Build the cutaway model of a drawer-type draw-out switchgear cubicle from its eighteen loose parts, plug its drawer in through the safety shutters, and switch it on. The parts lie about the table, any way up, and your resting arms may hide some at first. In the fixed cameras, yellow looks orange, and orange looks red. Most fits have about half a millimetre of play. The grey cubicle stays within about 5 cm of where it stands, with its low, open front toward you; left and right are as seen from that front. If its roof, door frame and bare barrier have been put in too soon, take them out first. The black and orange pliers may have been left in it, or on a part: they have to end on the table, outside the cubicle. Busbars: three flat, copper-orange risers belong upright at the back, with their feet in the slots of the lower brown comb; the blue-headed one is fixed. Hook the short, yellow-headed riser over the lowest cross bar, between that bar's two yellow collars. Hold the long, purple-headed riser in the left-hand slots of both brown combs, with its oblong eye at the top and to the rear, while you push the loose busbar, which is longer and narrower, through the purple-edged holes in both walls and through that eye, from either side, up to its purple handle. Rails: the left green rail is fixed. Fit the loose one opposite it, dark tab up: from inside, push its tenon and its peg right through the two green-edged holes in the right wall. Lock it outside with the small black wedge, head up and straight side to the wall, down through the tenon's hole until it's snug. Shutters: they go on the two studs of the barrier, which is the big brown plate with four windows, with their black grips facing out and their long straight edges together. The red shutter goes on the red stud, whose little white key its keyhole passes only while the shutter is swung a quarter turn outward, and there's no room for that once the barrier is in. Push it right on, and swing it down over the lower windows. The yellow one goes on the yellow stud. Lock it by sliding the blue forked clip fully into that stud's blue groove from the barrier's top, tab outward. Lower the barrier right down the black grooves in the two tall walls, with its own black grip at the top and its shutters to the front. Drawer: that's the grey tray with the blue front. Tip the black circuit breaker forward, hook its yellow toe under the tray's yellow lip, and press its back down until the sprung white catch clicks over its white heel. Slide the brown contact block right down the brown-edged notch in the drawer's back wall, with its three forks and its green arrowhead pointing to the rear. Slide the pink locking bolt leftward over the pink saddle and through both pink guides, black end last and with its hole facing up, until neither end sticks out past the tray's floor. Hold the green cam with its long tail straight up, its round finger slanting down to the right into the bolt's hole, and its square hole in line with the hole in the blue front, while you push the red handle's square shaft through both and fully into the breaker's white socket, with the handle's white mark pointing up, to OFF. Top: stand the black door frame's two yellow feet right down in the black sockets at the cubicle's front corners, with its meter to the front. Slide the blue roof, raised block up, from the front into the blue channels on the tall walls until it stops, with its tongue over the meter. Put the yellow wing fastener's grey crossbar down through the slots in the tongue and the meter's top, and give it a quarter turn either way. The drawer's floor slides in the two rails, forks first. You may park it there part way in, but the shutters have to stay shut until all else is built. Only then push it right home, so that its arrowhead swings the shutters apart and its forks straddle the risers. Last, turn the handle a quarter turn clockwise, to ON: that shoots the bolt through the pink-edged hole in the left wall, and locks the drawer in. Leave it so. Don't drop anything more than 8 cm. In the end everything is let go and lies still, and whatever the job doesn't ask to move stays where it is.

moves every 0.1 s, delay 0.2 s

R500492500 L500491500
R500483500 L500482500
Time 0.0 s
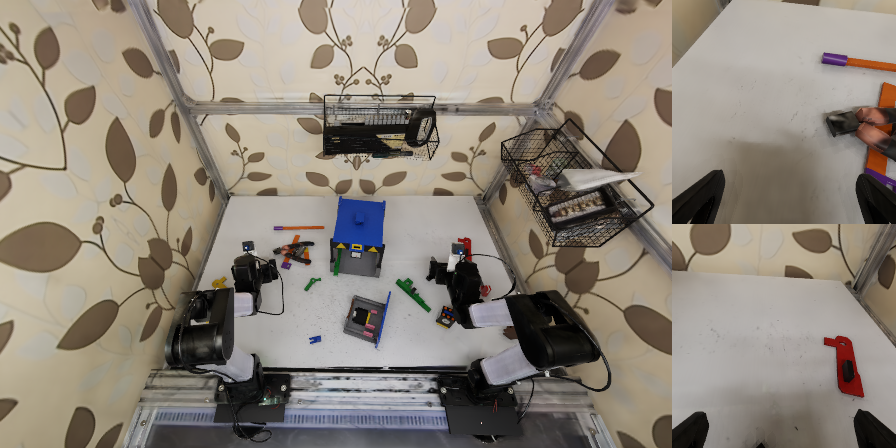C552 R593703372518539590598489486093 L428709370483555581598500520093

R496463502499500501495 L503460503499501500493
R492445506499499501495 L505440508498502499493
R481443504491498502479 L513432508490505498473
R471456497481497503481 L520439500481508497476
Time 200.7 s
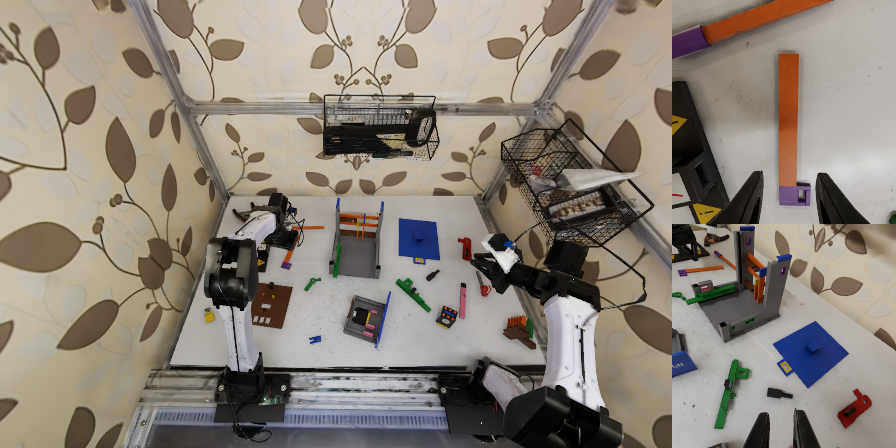C552 R589661345448550569572483567015 L452709390504597525596503474038

R481505491497491510500
R481505490497491510500
R483504491497491510500
R484503492497492510500
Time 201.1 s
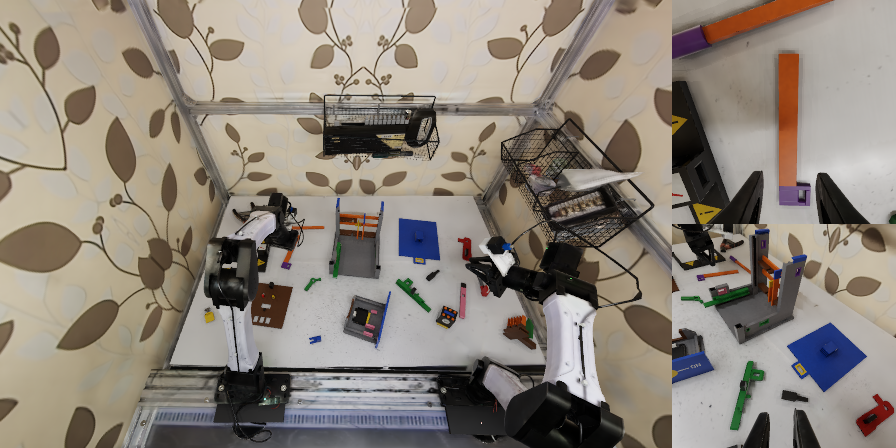C552 R586663344443550565570489570015 L452709390504597525596503474038

R484503492497492510500
R483503491497491510500
R485502492497492510500
R487501493498493509500
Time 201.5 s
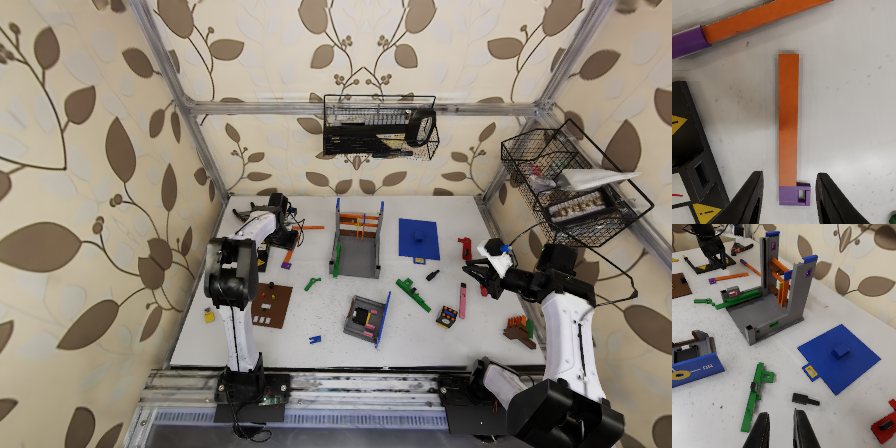C552 R585664342439549562568493573015 L452709390504597525596503474038

R488500494499495507500
R489499495500495507500
R490499495500495507500
R491498496500496506500
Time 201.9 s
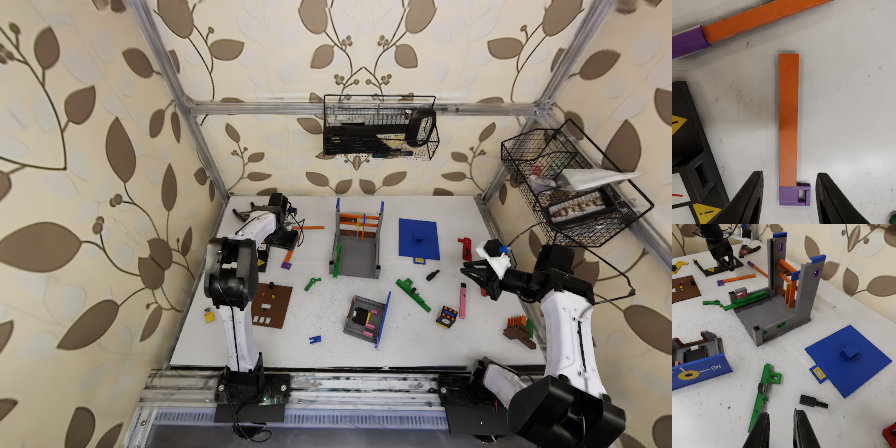C552 R584665342436549560567496575015 L452709390504597525596503474038

R492498496500496505500
R494499498499497504500
R497500499499498503500
hold
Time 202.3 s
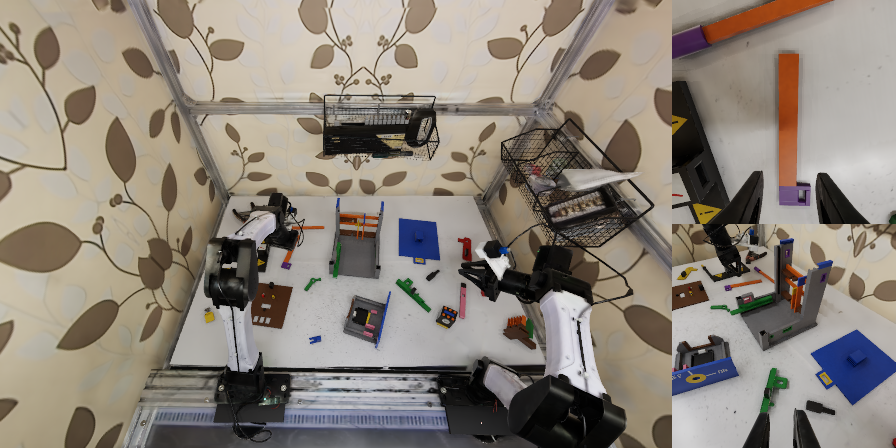C552 R582664341433546558564498577015 L452709390504597525596503474038

hold
hold
hold
hold
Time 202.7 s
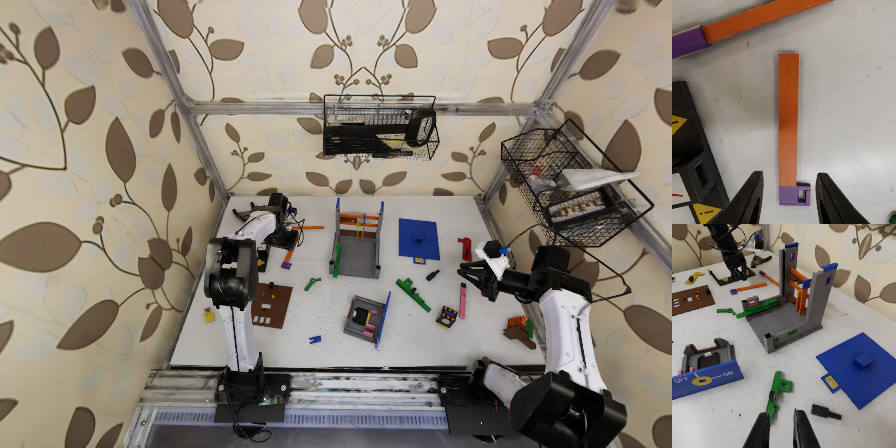C552 R581664341431545557563500577015 L452709390504597525596503474038

L500507503
L500515505
L501521507500499500500
L501522508
L501518509
L501513510
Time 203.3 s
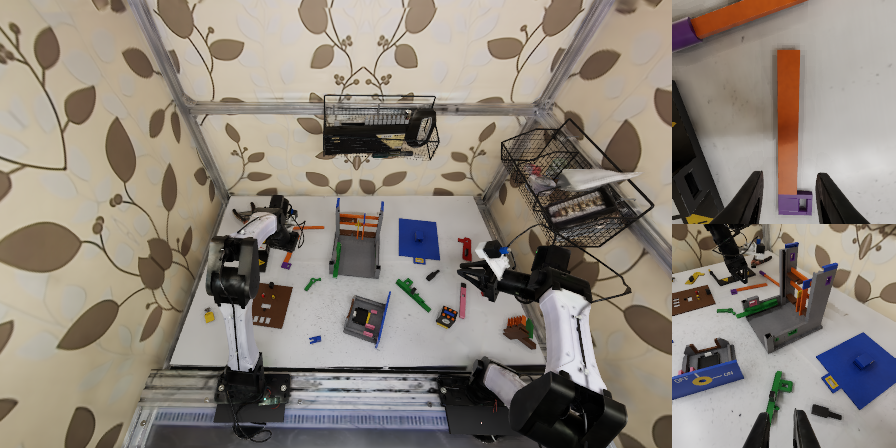C552 R581664341431545557563500577015 L452715390503597522596503474038

L501510510
L501509509
L501507507
L501507507
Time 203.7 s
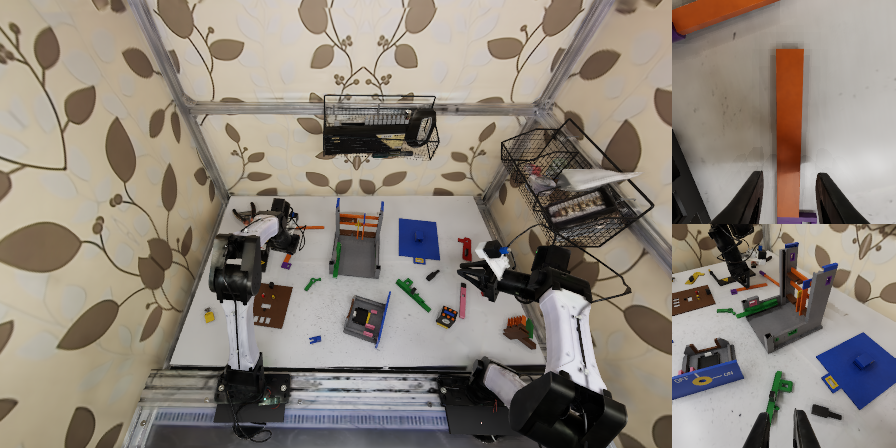C552 R581664341431545557563500577015 L452718392504597523596503474038

L500507507
L500508507
L500507506
L501505505
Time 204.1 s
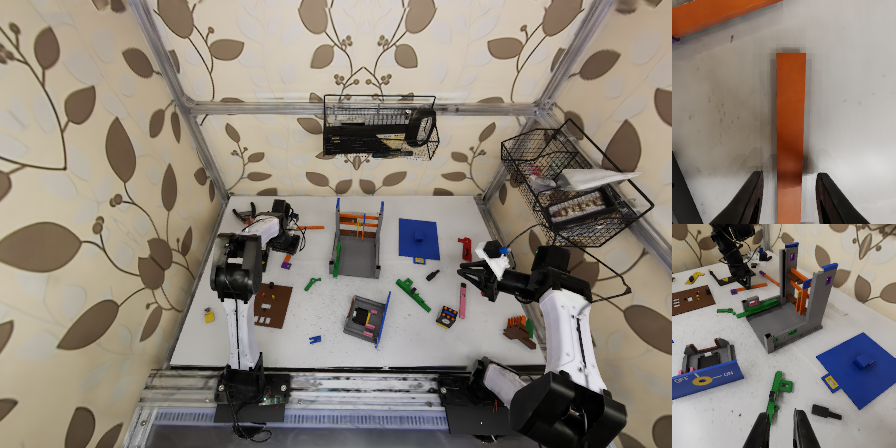C552 R581664341431545557563500577015 L452720392504597523597503474038

L501503505
L500502504
L500502504
L500502504
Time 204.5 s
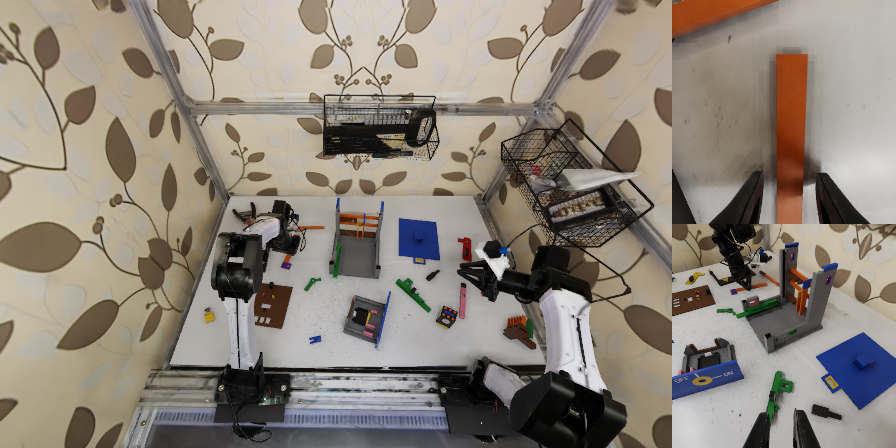C552 R581664341431545557563500577015 L452721393504597524597503474038

L500502504
L500502503
L500501502
hold
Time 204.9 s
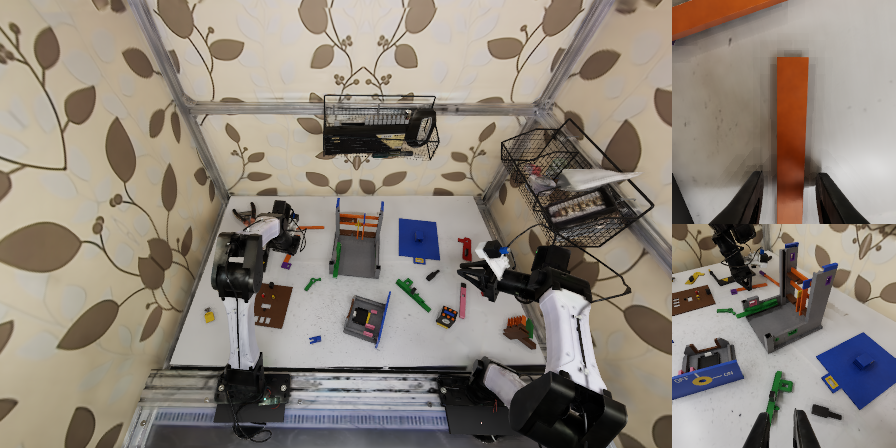C552 R581664341431545557563500577015 L452721393504597524597503474038

hold
hold
L500500500499500500462
L500500500499500500462
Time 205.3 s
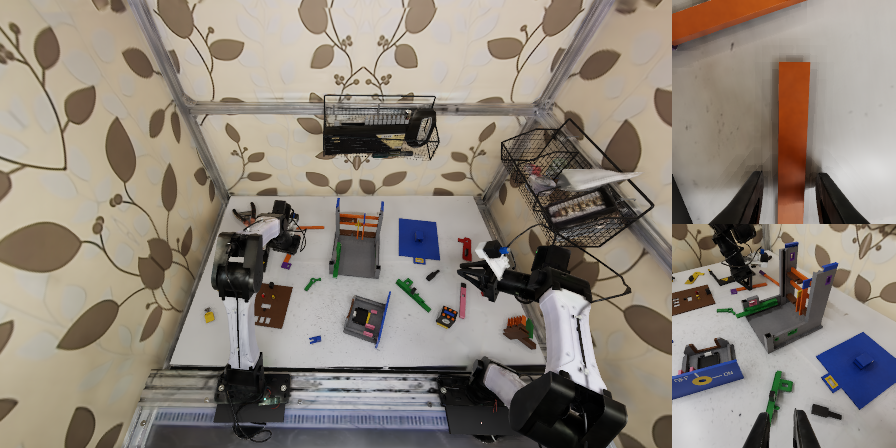C552 R581664341431545557563500577015 L452721394504597525597503475038

L500500500500500500483
L500500500500500500484
L500500500500500500484
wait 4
R497496496499501499500 L500494500
R494493493 L500488500
R490488487497501499500 L500476500
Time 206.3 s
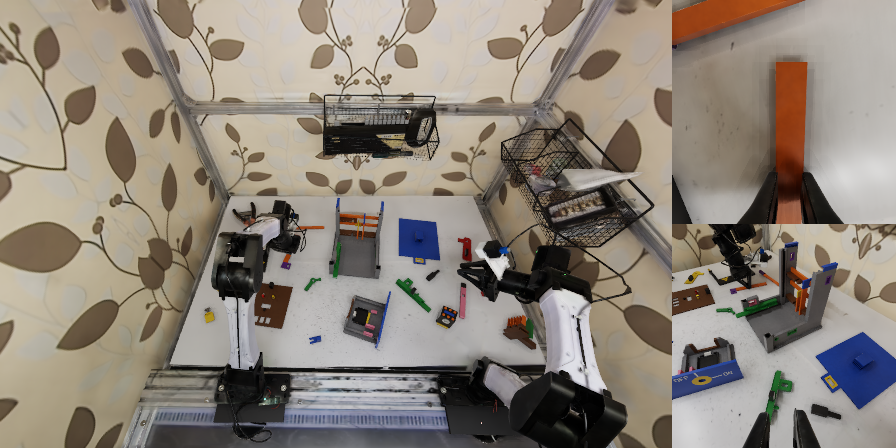C552 R581664341431546557564499577015 L452721394503597525597503475017

R486484483495500500500 L500464500
R480480473492500500500 L505454513500495494490
R476478465489501501500 L509448523499489489490
R475480458488502501500 L512451525499487486490
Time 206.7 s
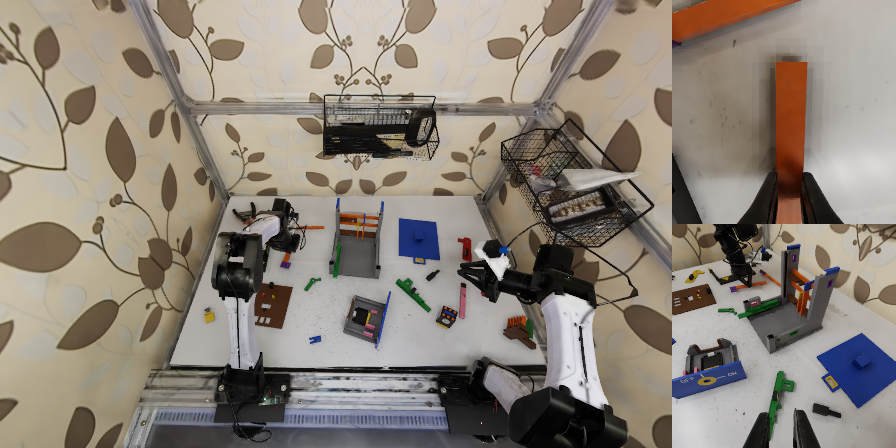C552 R578659337433548557564498577015 L452717394503597522597502476017

R477482455487503501500 L514468515495487485490
R480487456486503501500 L512483502490488485490
R487495468488503501500 L509491497490491488490
R489501466482504501500 L511482501491489486490
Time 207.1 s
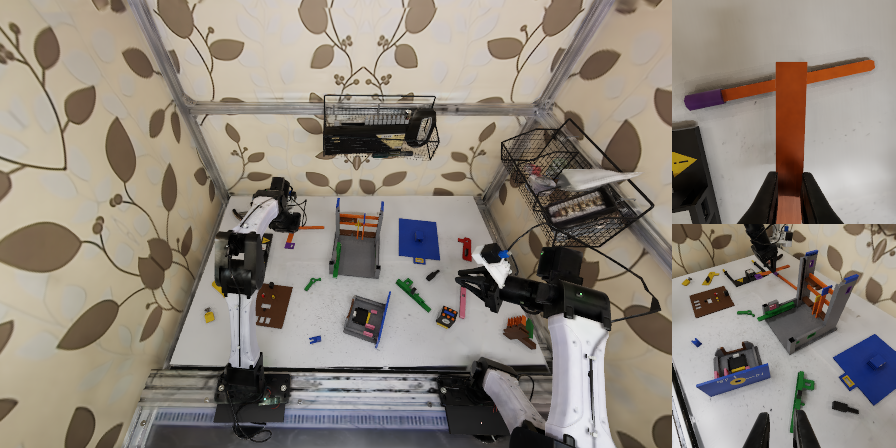C552 R571650325434552554564500577015 L455704404511596526599492487017

R490506463476506500500 L513473505492486483490
R494513472475508497500 L515466508492484480490
R502521486476510494500 L515465505490482479490
R509531501475514491500 L515468497488482478490
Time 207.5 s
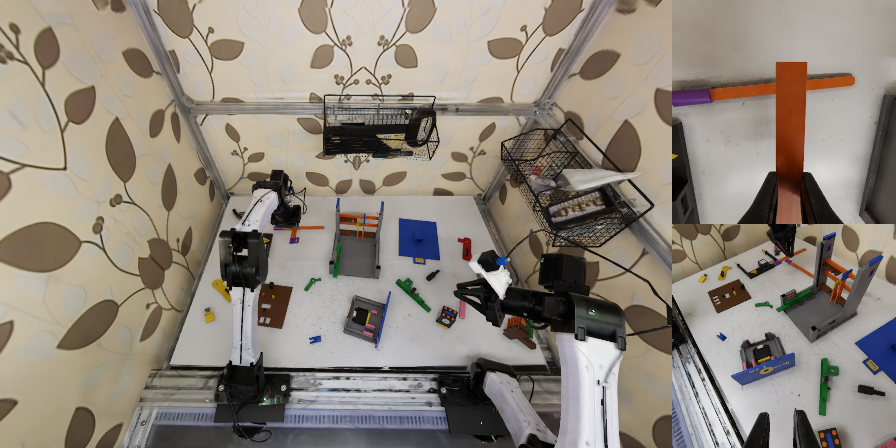C552 R567649315435560546565512576015 L458698408520595523598479500017

R512534510474515489500 L515470491487483478490
R512535516475516488500 L516472484486483477490
R513534520478518486500 L516471484487483477490
R512532521483519484500 L524472480486484477490
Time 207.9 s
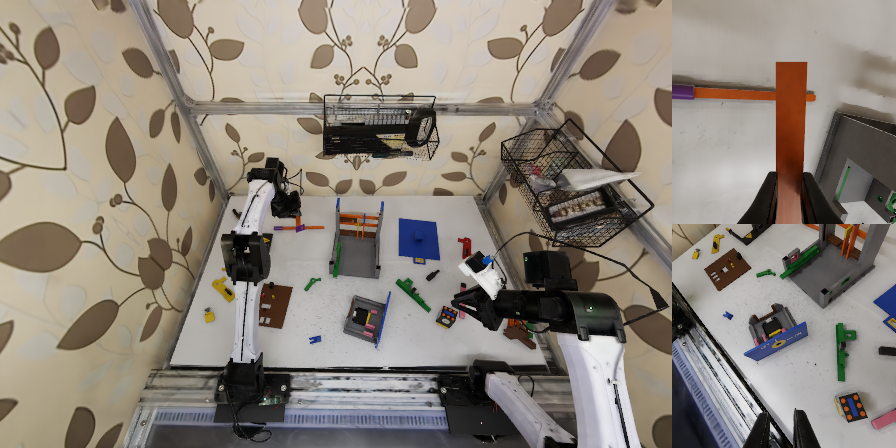C552 R568657316445577534572523565015 L461690409534592521591462519017

R511531521486520483500 L532469478485485478490
R510529523489522482500 L534468478487487481490
R509530526491523481500 L531468477488489484490
R506525531495525480500 L530467477490491486490
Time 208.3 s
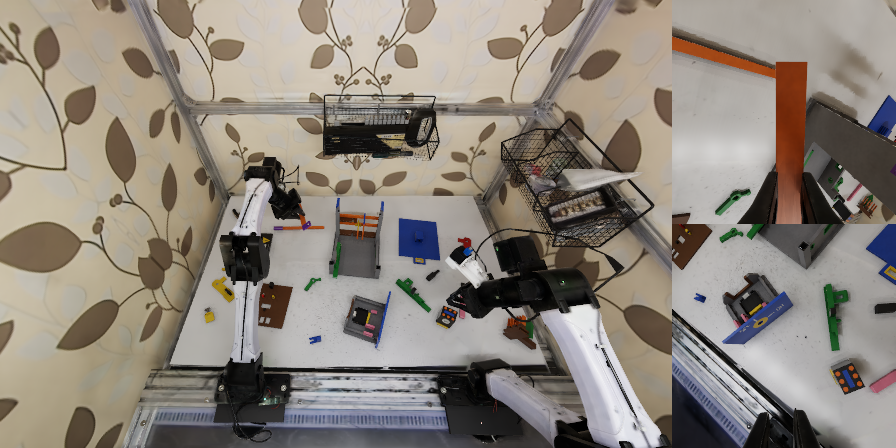C552 R569666321463589525584521550015 L465688405546588513578452541017

R504520536499526480500 L528465477491492487490
R500511540505527482504 L529464471490491486490
R497501543510527484500 L532464464489490485490
R498495536512522489500 L528466469492492486490
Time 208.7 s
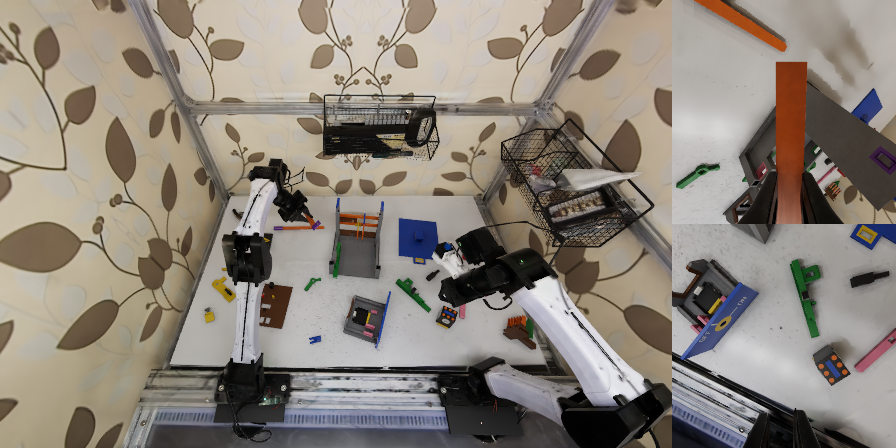C552 R568675329487597520594506533016 L473686399553584507569452554017

R495494535514521491500 L528465471493491486490
R492495534515521491500 L528468471493491485490
R489495530514517492500 L524473472493492487490
R486495531516517493500 L525473469492492487490
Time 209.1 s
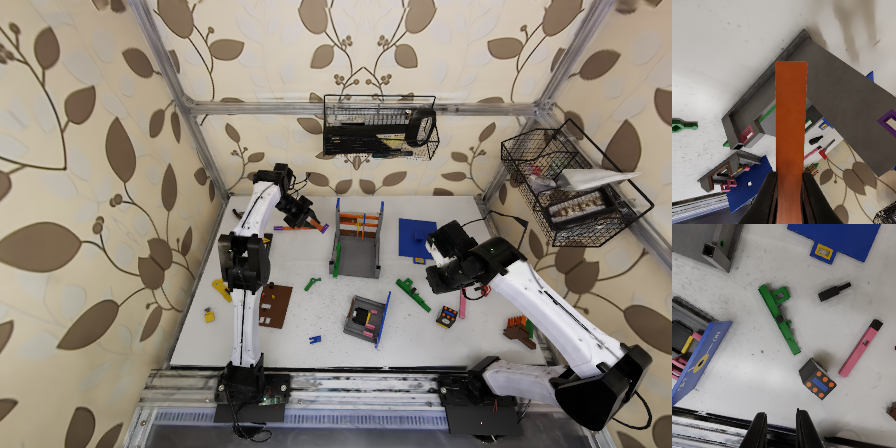C552 R565674338502596529598493517018 L480684388561580500559455567017

R484493530518518493500 L525473467492492486490
R484492528518516495500 L522475466492492487490
R481491527519516496500 L521476463491493487490
R481491526521517497500 L521477463491493487490
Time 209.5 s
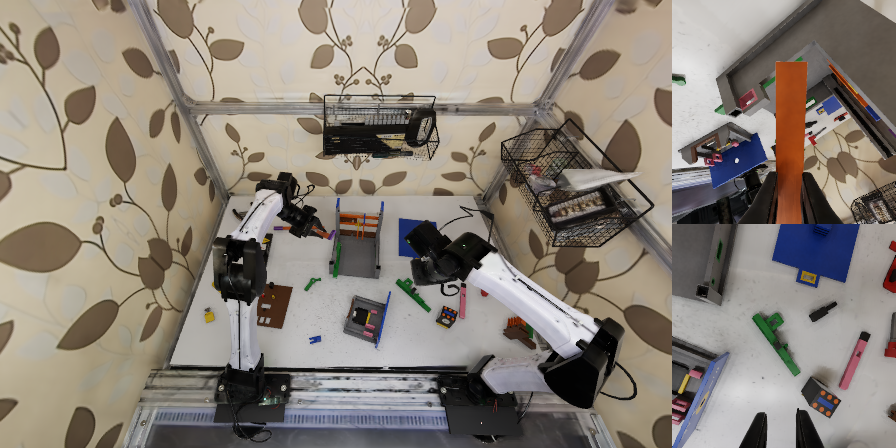C552 R558674344513591539599484504018 L485683377566575495549461578017

R479490524521515498500 L519480463490493488490
R473489523523515499500 L518481461490493488490
R469487522526516500500 L517482460490493488490
R476488518522513501500 L513482470493495489490
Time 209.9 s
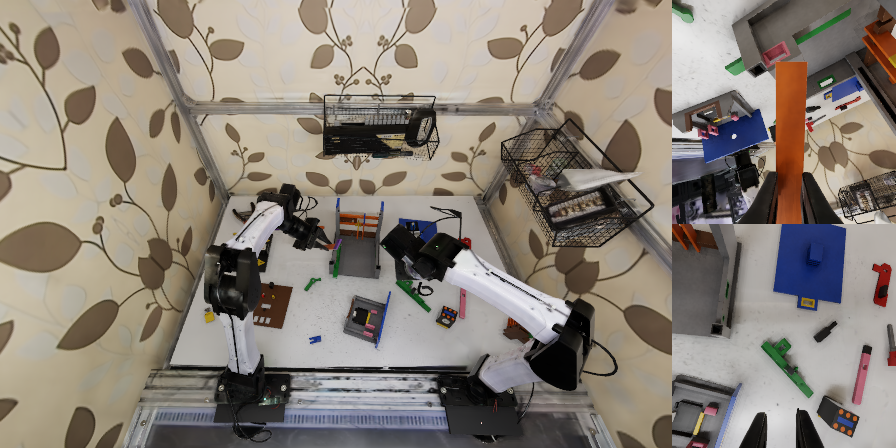C552 R551673349521584550598481491018 L490683365572569491541468586017

R474488515524513502500 L510480484497497491490
R472486514526513503500 L508480496501499492490
R475486512523510503500 L506482496501500494490
R471487509524509505500 L505483495501501494490
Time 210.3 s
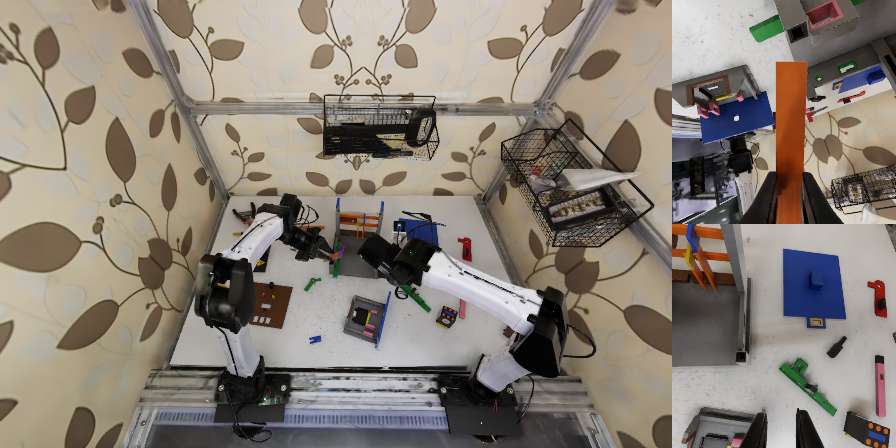C552 R540672352525574562597485479018 L492683359575565490535473590017

R471486506525510506500 L505483494501501495490
R474486505522509506500 L504485495502501496490
R470487501524507507500 L502488495502501497490
R470487499525508508500 L501493497
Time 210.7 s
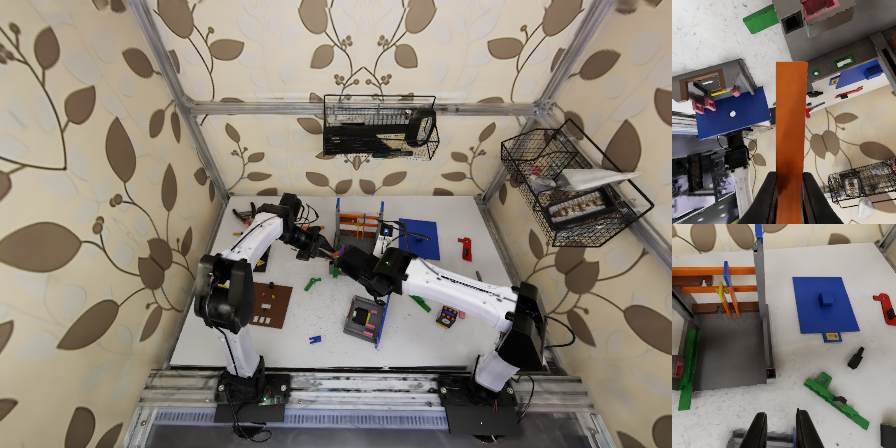C552 R529671352525564573596494473018 L493681359577563491534471589017

R475487499523506507500 L500499498
R470487496523505509500 L500503499
R470486493525505510500 L500503500
R475486494522505509500 L500503500
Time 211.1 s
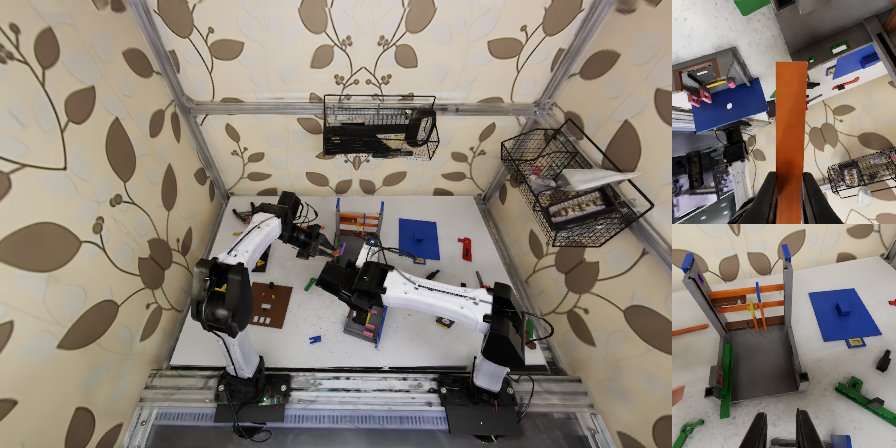C552 R520670350523553582595505470018 L493678358579561491534469589017

R471488490523504510500 L500503500
R471487487524503512500 L500503500
R476487489521503510500 L499503500
R476488486521502510500 L500503500
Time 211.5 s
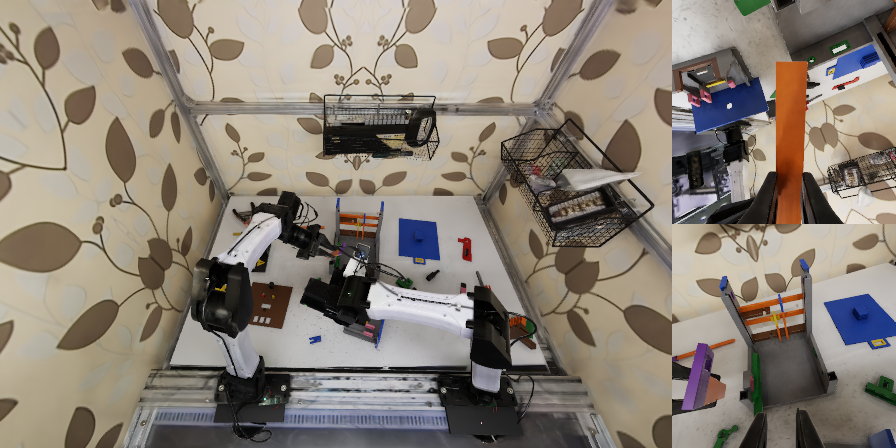C552 R510668346519541589594520471018 L493678358579561491534469589017

R479488488520502510500 L499503500
R480489488519501510500 L499503500
R484490489516501508500 L499502500
R492491499513502506500 L499502500
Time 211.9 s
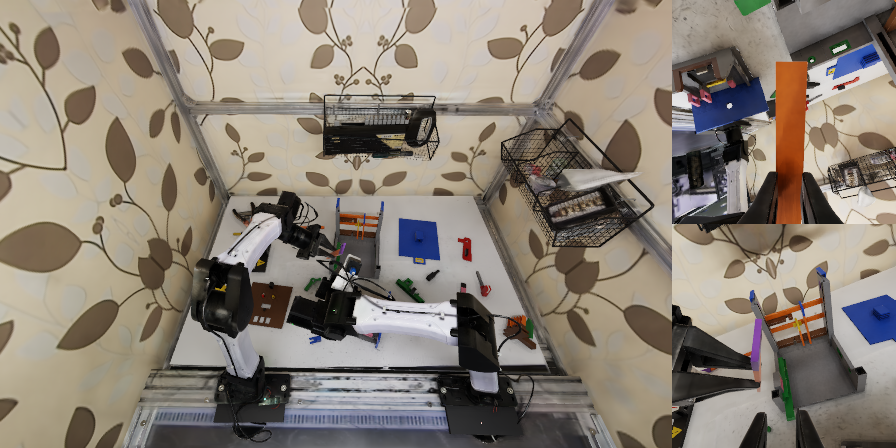C552 R502667341515530594591533476018 L493678358579561491534469589017

R498494508510502503500 L500502500
R502496512508502501500 L500502500
R505497511507502499500 L500502500
R507489512506503500500
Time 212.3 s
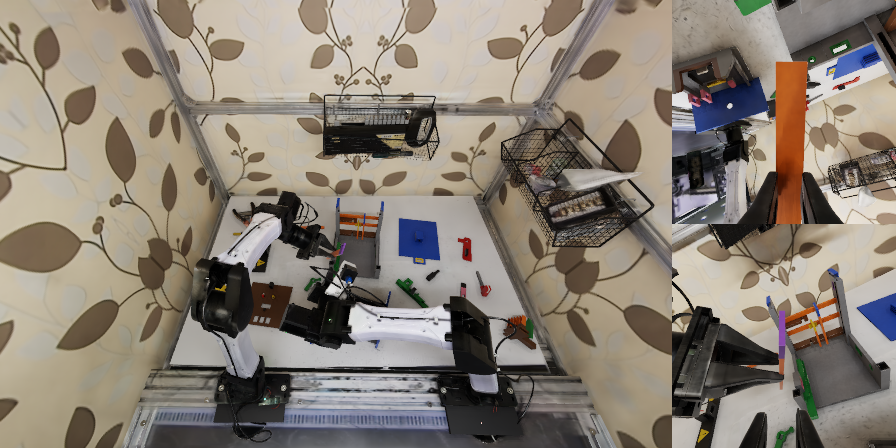C552 R498669341512525596590539479018 L493678358578561491534469589017

R507485512506503501500
R508484511506503501500
R510486509506502500500
R510487506505502500500
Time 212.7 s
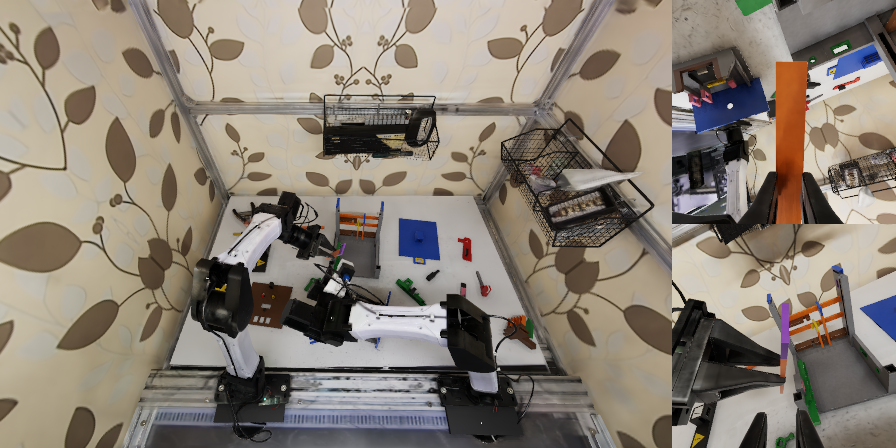C552 R498670344512524596590539479018 L493678358578561491534469589017

R509487503505502500500
R507486501504503501500
R509488501504503501500
R509488501504503500500
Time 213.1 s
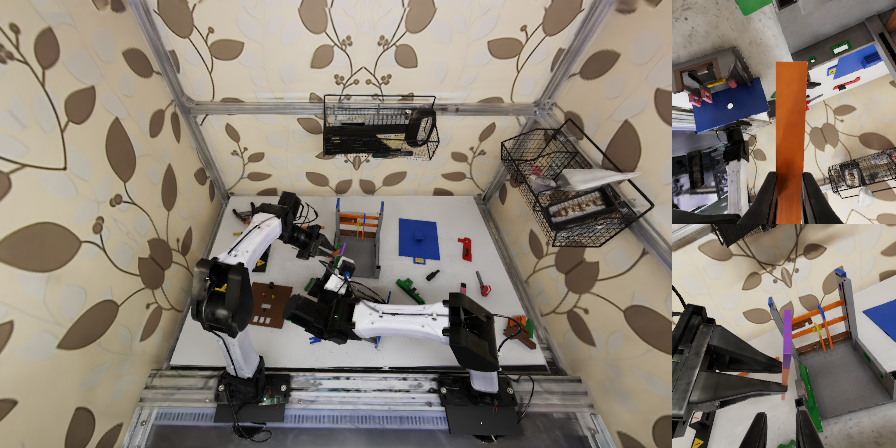C552 R498669346512522597590539480018 L493679358578561491534469589017

R509488501504503501500
R509489501504503501500
R508492501503502500500
R505497500
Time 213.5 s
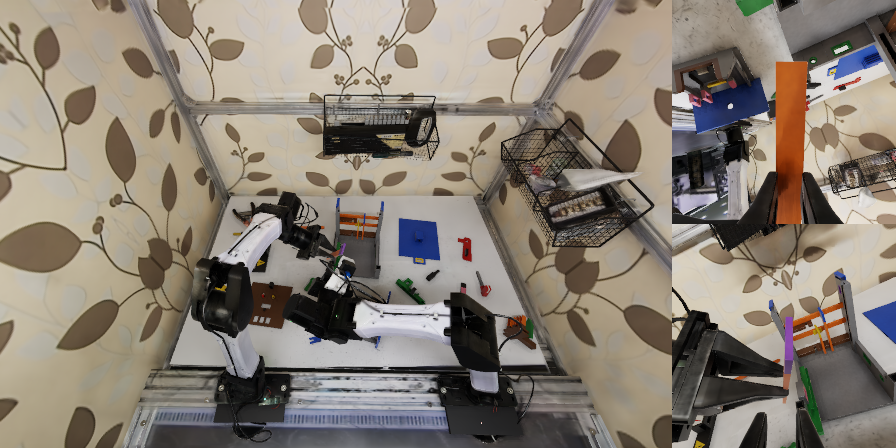C552 R499667346512521597589540480018 L493679358578561491534469589017

hold
R499502500
R499502500
R499503500
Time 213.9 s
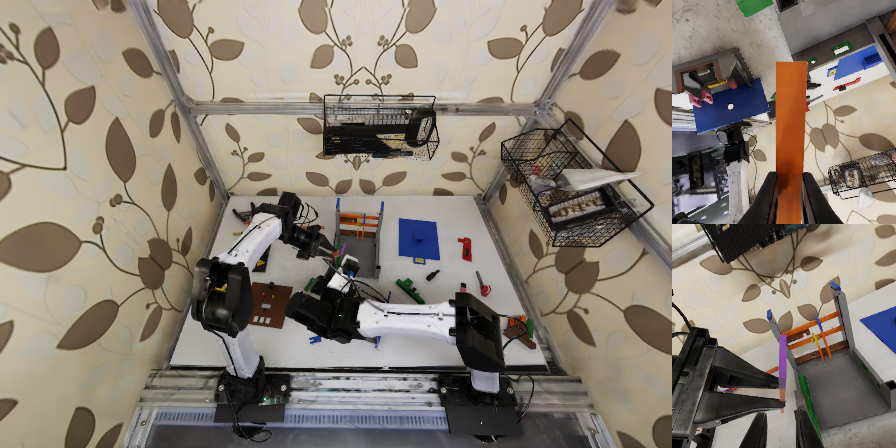C552 R500666346514519597589541479018 L493679358578562491534469589017

R499503500
R499503500
R499502500
R499502500
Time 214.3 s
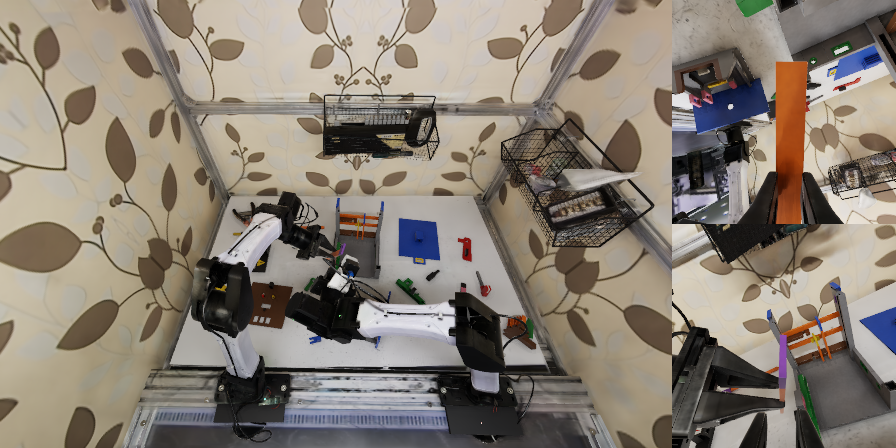C552 R500666346514519597589540480018 L493679358578562491534470589017

R499502500
R499502500
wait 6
R500502505
R501503511500499501500
R501503516501499502500
R501500517501498503500
R497492514501498505500
R496488511501497506500
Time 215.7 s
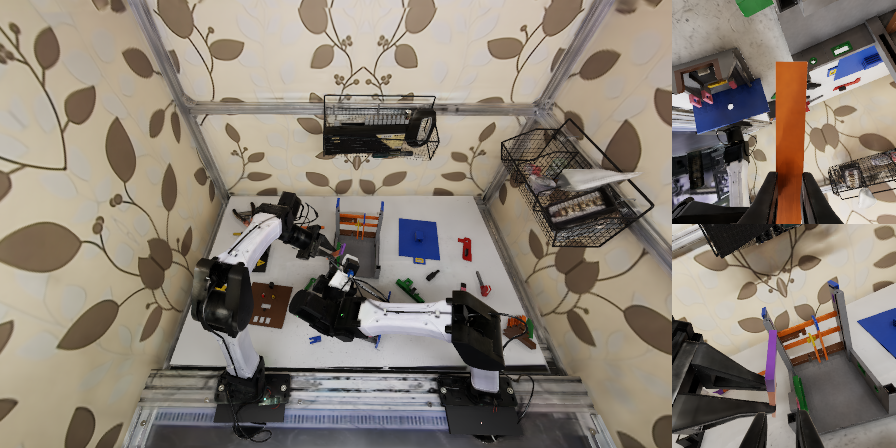C552 R502670350515518597590537479018 L493679358578562491534470589017

R496487509501497506500
R497489508501498505500
R498490508501498504500
R498490508500498504500
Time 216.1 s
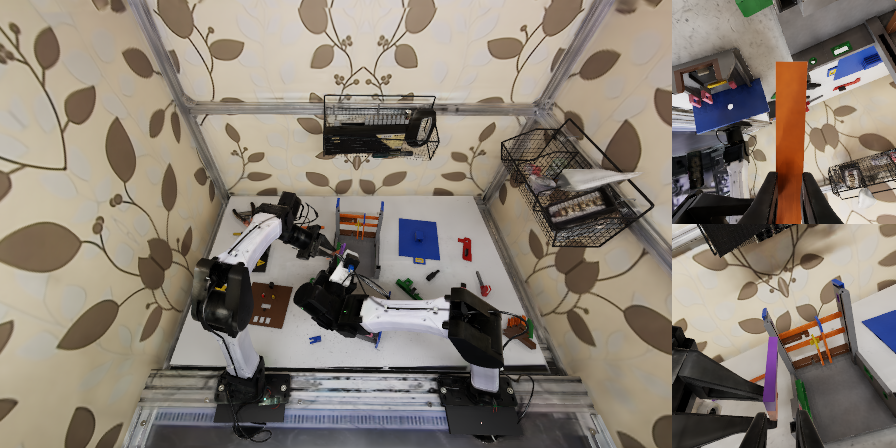C552 R502670353514518597590539480018 L493679358578562491534469589017

R499492506500498503500
R499493505500498503500
R498493503500498503500
R498493502500498503500
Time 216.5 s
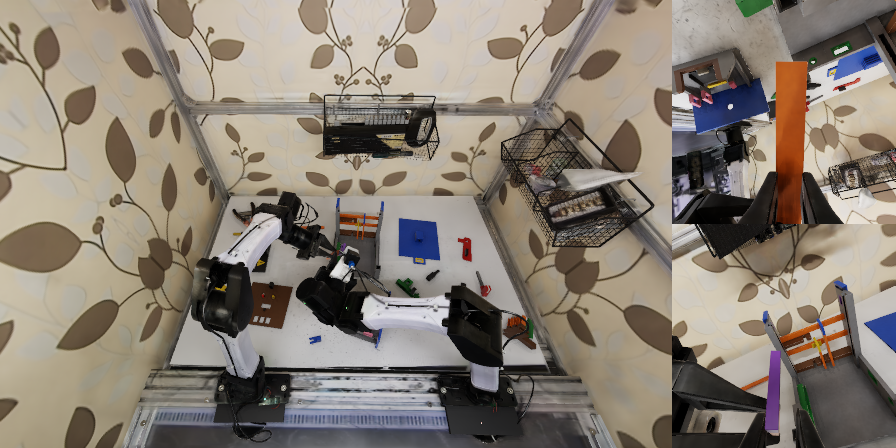C552 R502669355514518597590540480018 L493679358578562491534470589017

R498493501500499503482
R499493501500499503482
R500494501500499503494
R500493501
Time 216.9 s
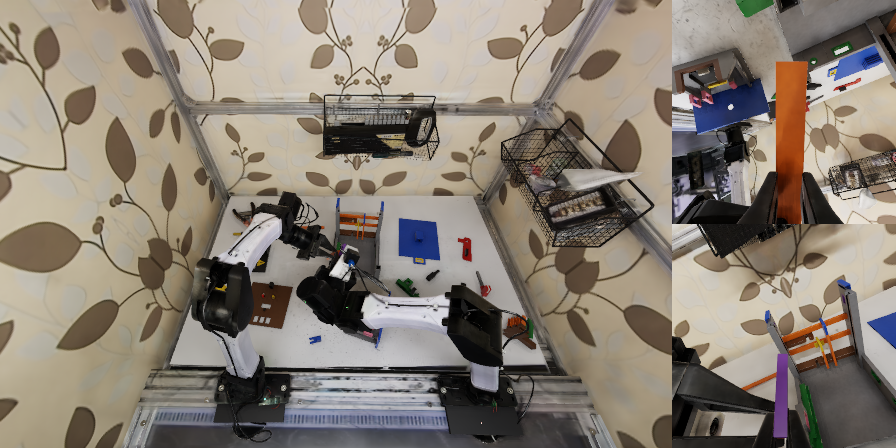C552 R501669355513518597590540481004 L494679358578562491535470589017

R500494501
R500494501
R500494500
R500494500
R500494500
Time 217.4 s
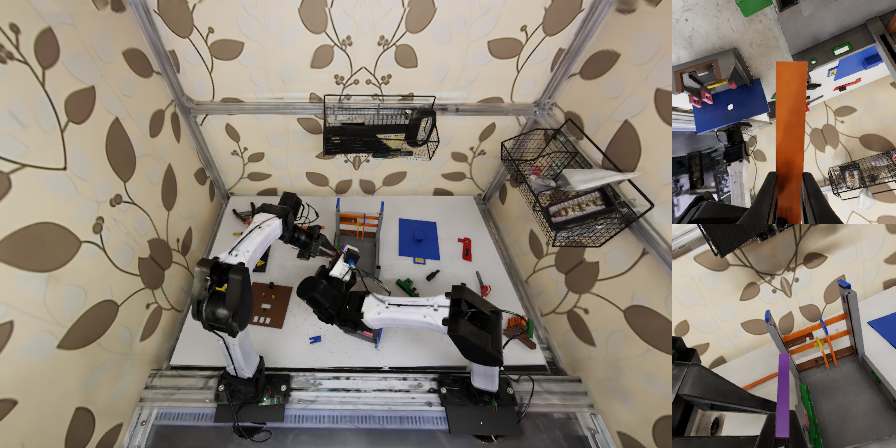C552 R501669355512519597590540481004 L494679358578562491534470589017

R500495500
R500495500
R500495500
R500495500
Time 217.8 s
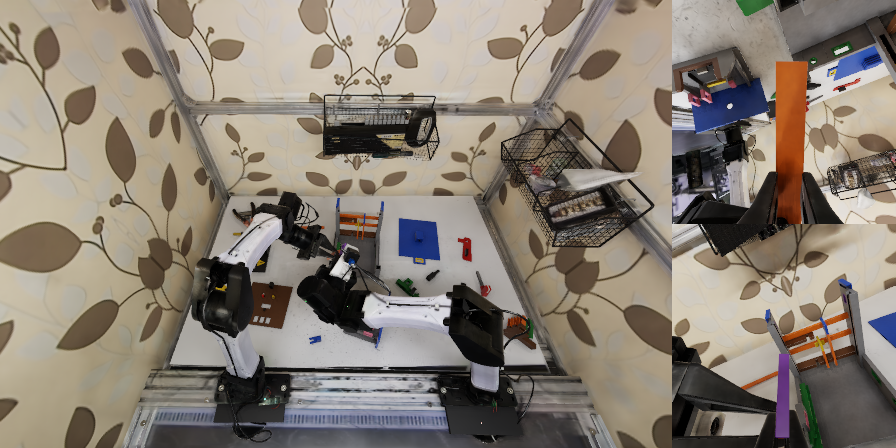C552 R501669355512519597590540481004 L494679358579561491534470589017

R500495500
R500495500
R500495500
R500495500
R500496500
R500496500
R500496500
R500496500 L499500500501500500514
R500496500 L499500500501500500514
R500496500 L499501500500500501512
R499507500500501496496
R499514501499501494496 L499501499496497501500
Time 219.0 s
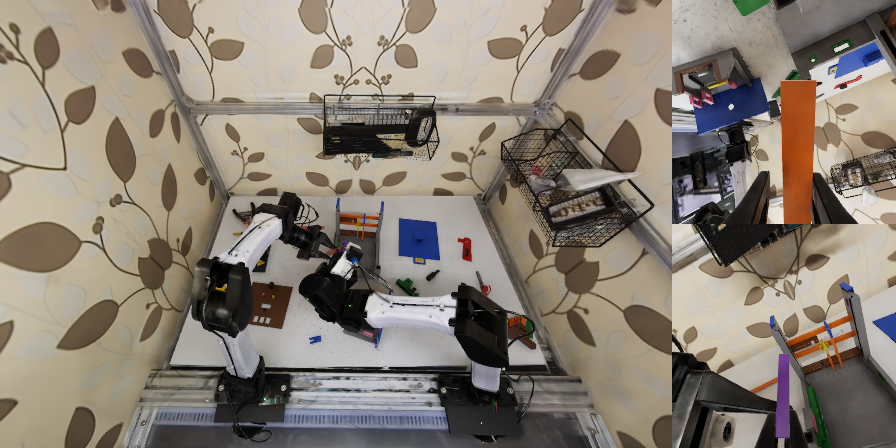C552 R501664355510518598587547482004 L494679358579561491536467587029

R499514501499501494496 L499501500496497501500
R499514501499501494496 L499501500497498501500
R499514501499501494496 L499501499497498501500
R500512500499501494496 L496495502499499500500
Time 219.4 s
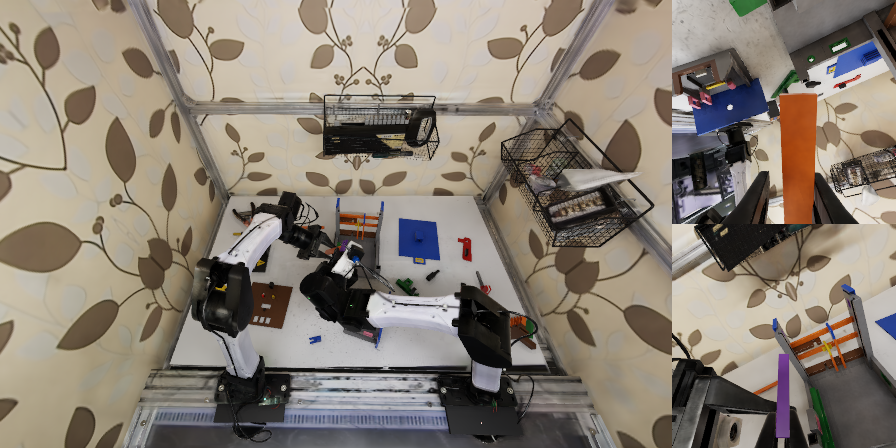C552 R501665355510518598586547482004 L494679358578562491535468588029

R501510500499501494496 L492490505501499499500
R501507500499500495496 L489486505
R501505500499500496496 L487485506
R501503499499500497496 L490488505502501498500
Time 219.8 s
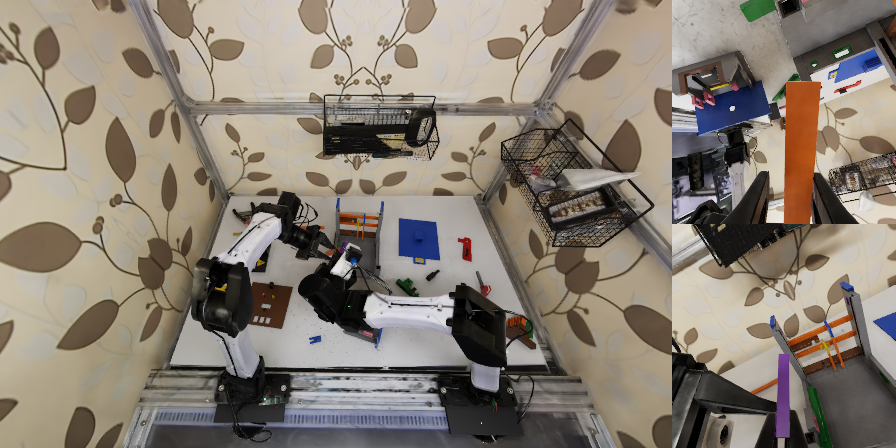C552 R501667356512517598587545481005 L491678358577563491534471589029

R500503499 L489486503502502498500
R500502499 L487485501501502497500
L490487502502502497500
L495491502502502497500
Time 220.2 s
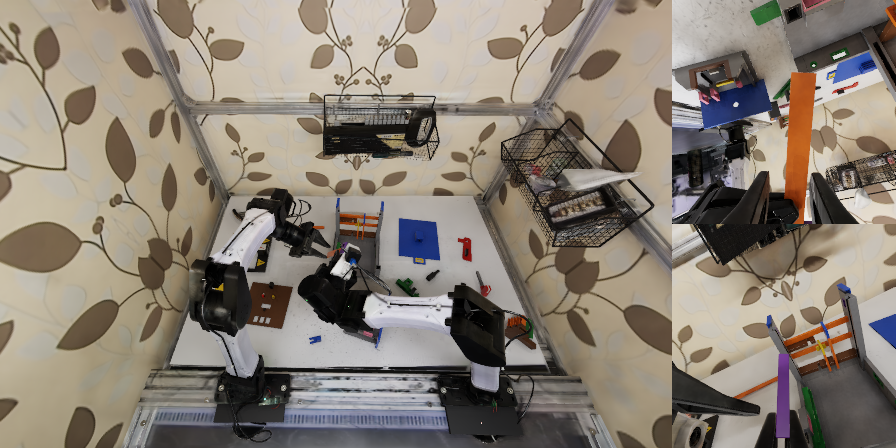C552 R502668355513518598589542481005 L487675358577564491533472590029

L501494502502503497500
L503495504503502497500
L503494506504502496500
L504495506504502496500
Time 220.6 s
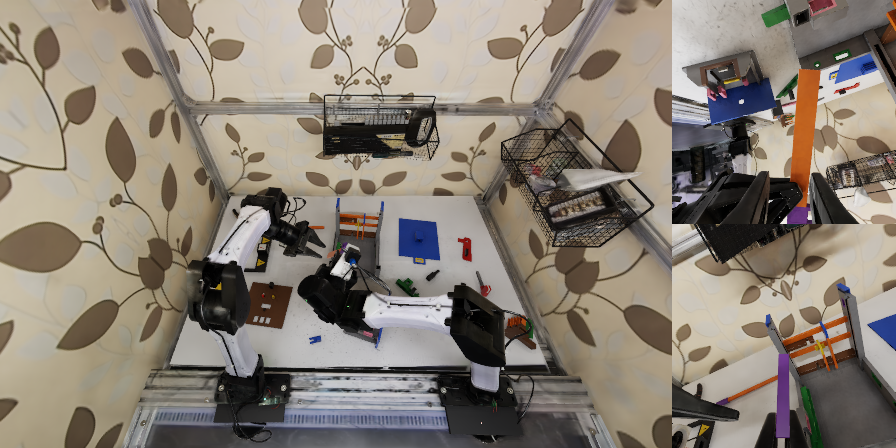C552 R502668355513518598589541481005 L485674357576564490534474590029

L504495506504501496500
L503496505503501497500
L502497504502500498500
L501498503
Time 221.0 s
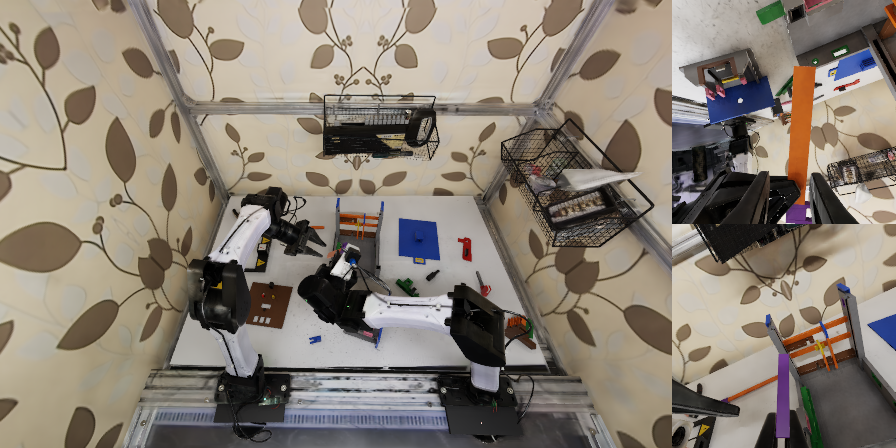C552 R502668355513518598589541481005 L485673358578562490534472589029

hold
hold
hold
hold
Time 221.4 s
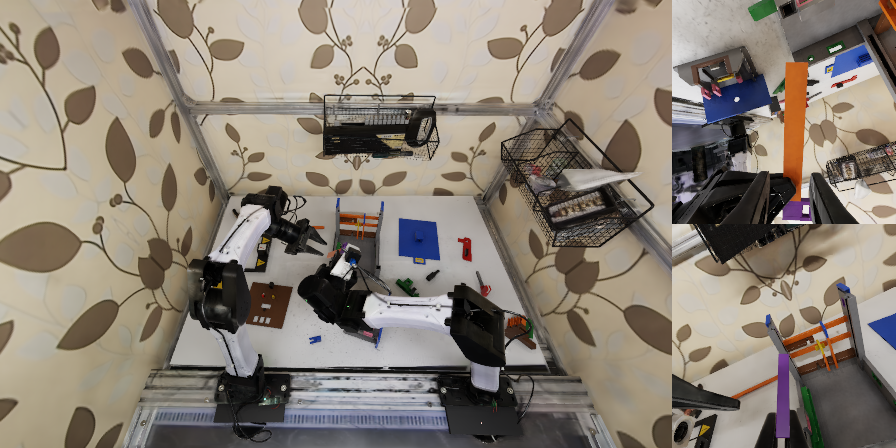C552 R502668355513518598589542481005 L486673359578561491534470589029

hold
R509497508497499497496 L493506511500497504500
R518495516495498494496 L486511522500494507500
R530493522493497492496 L479516532500492510500
R539489523491497490496 L474521536500490513500
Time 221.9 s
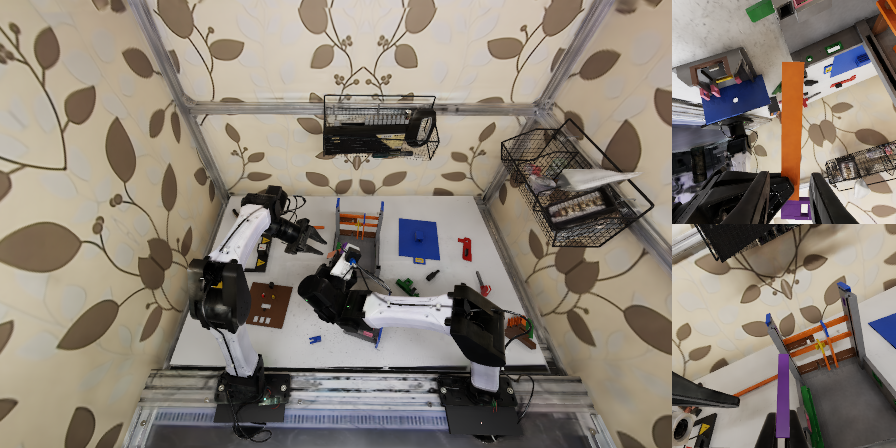C552 R502669357513520597590540480004 L485673361578562492533470589029

R540486520491496489496 L473522536500490515500
R534491518490494488496 L471522535500489515500
R530500516489493486496 L470522535501489515500
R527506516488493485496 L468523534500489515500
